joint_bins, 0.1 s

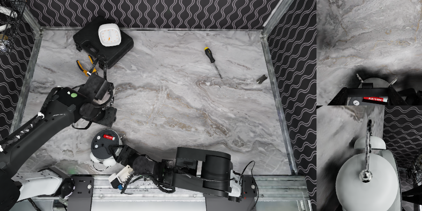R joints 79 119 33 66 16 -87, 130 127 48, 44 84 -31, 11 29 95, 53. L joints -30 83 59 -55 4 -13, 242 155 112, 14 -15 -98, -29 -95 11, 54. Camera 0 -28 852, 37 -1 -93, 0 -100 1

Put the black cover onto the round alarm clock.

128 128 128 128 128 128 36 129 127 125 125 134 131 135
